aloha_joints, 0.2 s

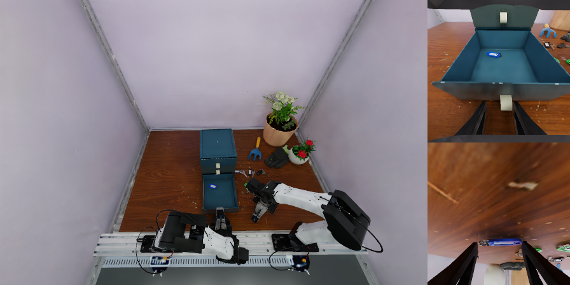R joints 45 80 39 -49 17 -97, 178 -206 19, 20 -23 -95, 64 77 -5, 62. L joints -98 113 56 -56 -63 -116, 112 42 33, 90 5 -43, 6 -100 0, 44. Camera -115 65 867, 65 0 -76, 0 -100 -1
[-1.719, 1.973, 0.976, -0.985, -1.097, -2.029, 0.48, 0.787, 1.399, 0.678, -0.847, 0.303, -1.685, 0.69]

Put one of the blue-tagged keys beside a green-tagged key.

[-1.719, 1.973, 0.976, -0.985, -1.097, -2.029, 0.49, 0.790, 1.397, 0.678, -0.847, 0.304, -1.681, 0.65]
